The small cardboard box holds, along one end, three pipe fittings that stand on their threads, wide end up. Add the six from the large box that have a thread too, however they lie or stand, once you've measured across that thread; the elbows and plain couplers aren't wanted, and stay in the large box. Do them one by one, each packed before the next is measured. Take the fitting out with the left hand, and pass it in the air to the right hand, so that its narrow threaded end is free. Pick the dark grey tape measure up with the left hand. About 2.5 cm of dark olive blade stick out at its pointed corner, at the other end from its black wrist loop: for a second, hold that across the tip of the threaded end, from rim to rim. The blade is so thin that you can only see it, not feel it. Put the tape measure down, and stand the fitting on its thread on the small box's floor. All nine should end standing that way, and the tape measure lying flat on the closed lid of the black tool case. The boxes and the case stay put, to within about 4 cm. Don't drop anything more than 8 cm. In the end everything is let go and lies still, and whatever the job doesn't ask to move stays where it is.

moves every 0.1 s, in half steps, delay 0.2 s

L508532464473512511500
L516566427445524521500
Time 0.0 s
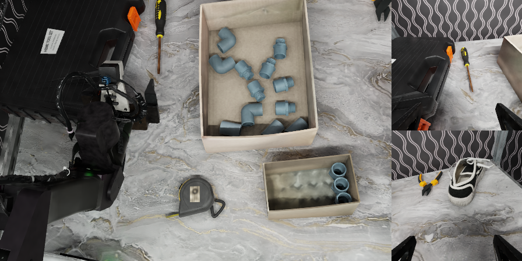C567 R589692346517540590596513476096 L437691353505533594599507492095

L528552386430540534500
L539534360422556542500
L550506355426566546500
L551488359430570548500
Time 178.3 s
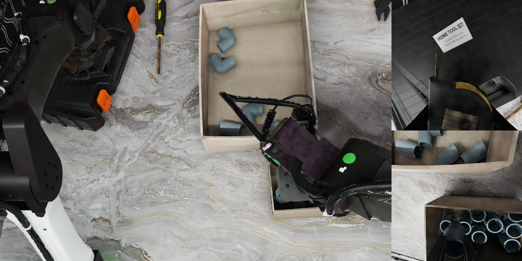C567 R516693302485596525599513508023 L409686371463588531564499577068

R487494523506506504490 L445524517494486500490
R487486523508506506490 L453532514492488500490
R487486523508506506490 L470538502488492501490
R487486523508506506490 L478534493488494501490
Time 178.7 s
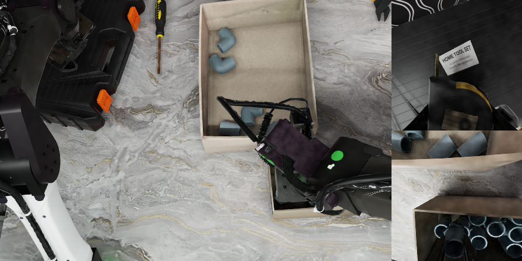C567 R516696302487596524599511508023 L401689377461588529557498582068

R487486523508506506490 L489526487490496501490
R489486521508506504490 L493518484490498501490
R491486518508506504490 L493512486492498500490
R495490514506504502490 L493512484492498500490
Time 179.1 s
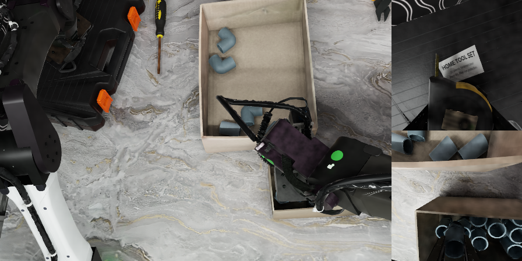C567 R515695303486596525599512507023 L400691378461588527556499583068

R498496508 L493512486492498500527
R500498504 L493514484492498500527
L493514486492498500521
L495516484492500500500
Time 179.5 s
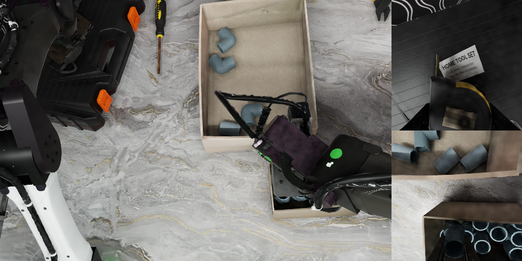C567 R514694305486595528599513506023 L399690378461588528556499583093

L497516486492500500500
L499514488494500500500
L499514490494500500500
L500514492
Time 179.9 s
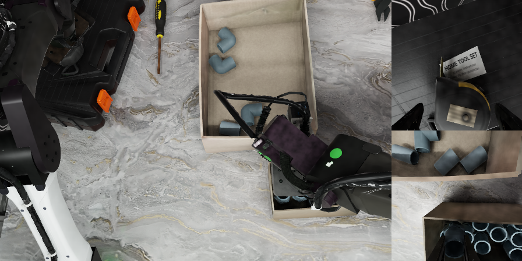C567 R514694305486595528599513506023 L399691377461588526556500583093

L500512492
L500510494
L500504496
hold
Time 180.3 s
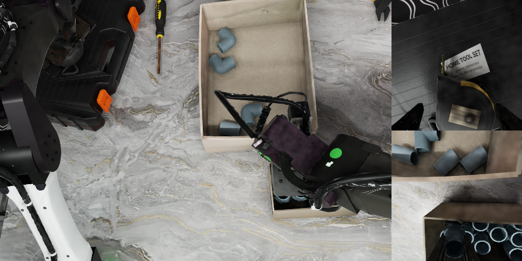C567 R514694305486595528599513506023 L399692376461589524556501583093

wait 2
R498516500494500492490 L512484493502504500500
R496530500489500487490 L523468487506506502500
R496544502487502483490 L560456465506516502500
R502550500487502483490 L590432451510524501500
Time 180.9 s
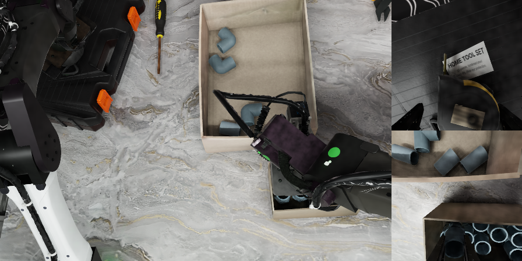C567 R513696306488596526599510506023 L399694374461589522555504583093

R504544498489502485490 L607422444510528499500
R504536498491502488490 L606424452512528499500
R504528498493502490490 L580440462510522499500
R504522498496502492490 L562456465506518500500
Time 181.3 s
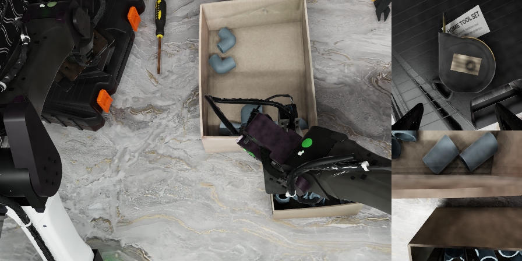C567 R513703306496598520600503505023 L414688365464589528566503575093

R504514498496500494490 L535466480506510500500
R504508498 L518470491506506500500
R504504498 L508470498508504500500
R506502496 L506470500508502500500
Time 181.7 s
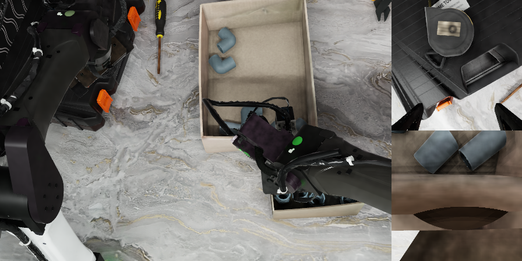C567 R512706306498598518600501505023 L421686361466589530571504571093

R506504496 L506470500508502500500
R508504496 L508468502508502498500
R506504496 L506472502508502498500
R506502496 L504480502
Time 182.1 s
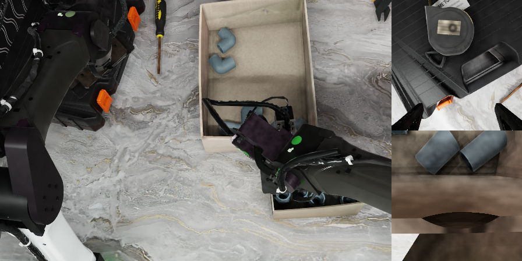C567 R512706306499598518600500505023 L421685360466589530571503571093

R504502496500500498515 L504490502
R504502498500500498515
R502502500500500500511
hold
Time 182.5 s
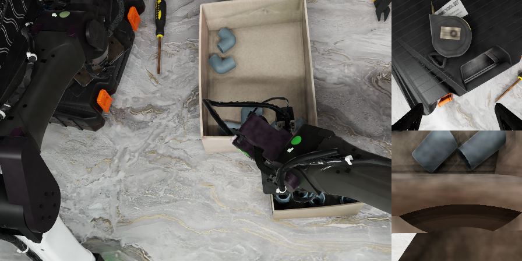C567 R513706306500598518600499505036 L421682360466588533571501571093

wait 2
R500490498502500504500
R500478498504500506500
R502452496511500513500
R504424496517500519500
R517396481519500525500
R528382468521500525500
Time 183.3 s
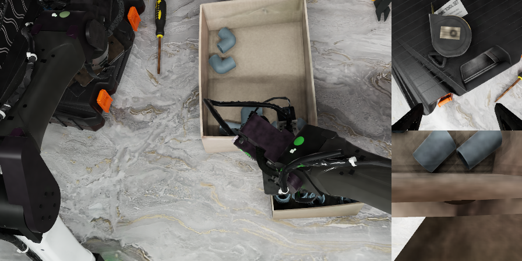C567 R514702306496598520600503505036 L421682360467588533571501571093

R549402449513500515500
R561426437504500506500
R555456443500500500500
R546472454498500498500
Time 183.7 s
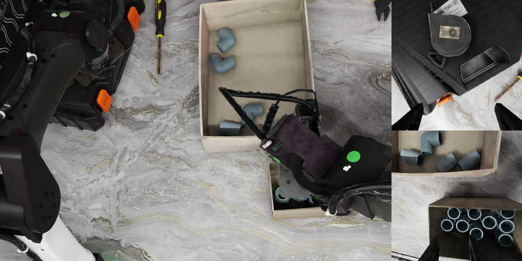C567 R518684301483594531599515506036 L421683360467588533571500571093

R528486470
R517494481
R509500487
R505500490
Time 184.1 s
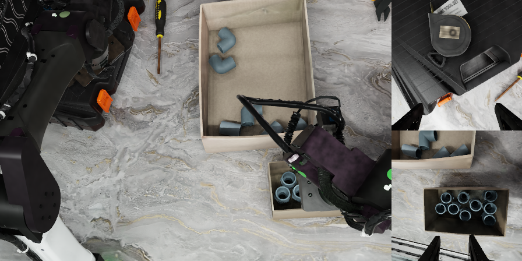C567 R524680296484594530599515507036 L421683360467588533571500571093

R504498492
R502496494
R502496496
hold
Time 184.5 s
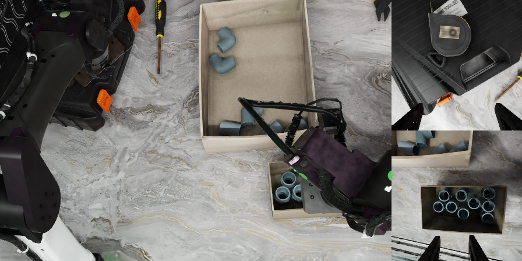C567 R524681295485594529599514507036 L421683360467588533571500571093

hold
hold
hold
hold
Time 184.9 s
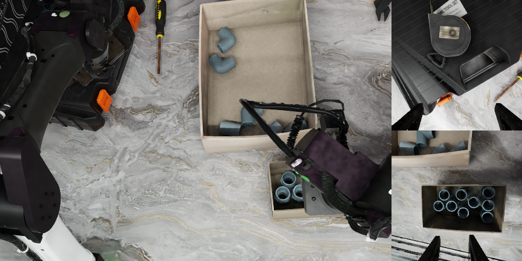C567 R524680295484594530599515506036 L421682360467588533571500571093

hold
hold
hold
hold
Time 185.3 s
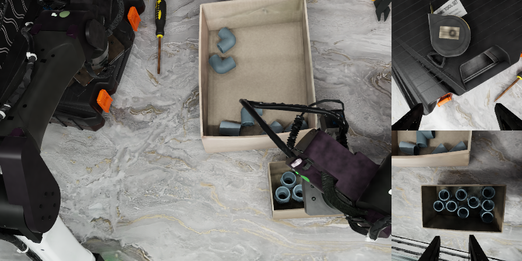C567 R524680295484594530599515506036 L421682360467588533571500571093

hold
hold
hold
hold
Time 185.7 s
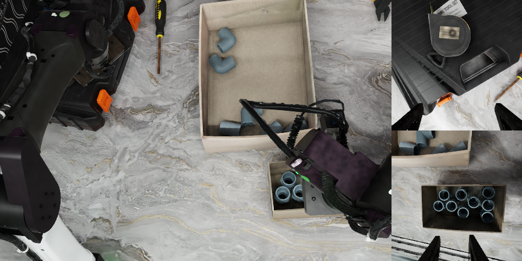C567 R524680295484594530599515506036 L421682360467588533571500571093

hold
hold
